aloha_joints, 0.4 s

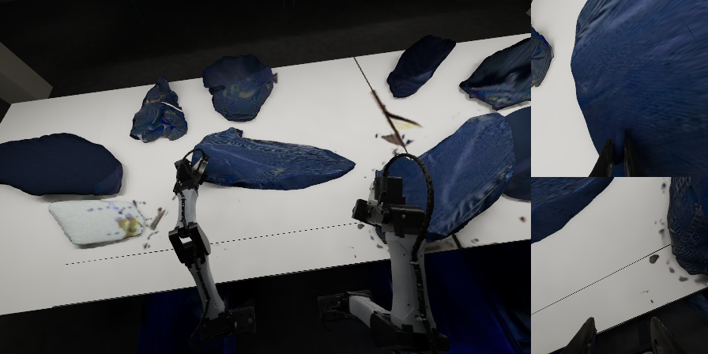R joints -13 82 92 -80 0 15, 288 -299 259, 32 -8 -94, -46 -88 -9, 49. L joints 11 151 130 -21 9 50, 673 334 59, 75 -2 -66, -46 -74 -50, 12. Camera 119 14 967, 45 -1 -89, -13 -99 -6
[0.195, 2.643, 2.270, -0.365, 0.163, 0.867, 0.13, -0.233, 1.438, 1.599, -1.396, -0.001, 0.259, 0.52]

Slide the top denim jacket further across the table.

[0.222, 2.681, 2.277, -0.303, 0.092, 0.911, 0.00, -0.233, 1.438, 1.599, -1.396, -0.001, 0.259, 0.53]
